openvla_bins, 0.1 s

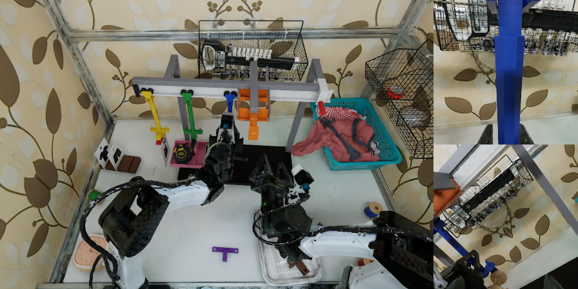R 155 50 718, 10 -87 49, 77 38 51, 68. L 40 -70 824, 14 -82 55, 99 10 -10, 21. Camera 881, -2 -62 -78

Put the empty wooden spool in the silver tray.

123 131 141 126 106 127 184 128 128 128 126 127 127 53
